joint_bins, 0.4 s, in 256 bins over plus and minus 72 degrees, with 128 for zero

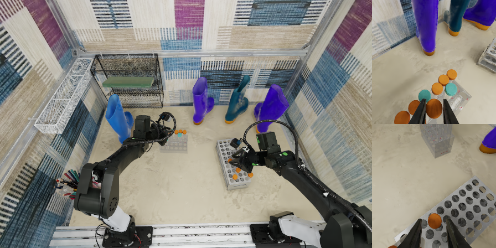R joints 13 67 47 -33 -31 -37, 268 -151 150, 35 62 -70, 87 -50 0, 33. L joints -12 92 58 1 29 18, 427 137 162, 61 -62 -49, -71 -71 1, 20. Camera -114 60 889, 62 0 -78, -2 -100 -1

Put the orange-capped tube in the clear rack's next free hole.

128 128 126 130 128 128 92 128 129 125 131 127 128 51
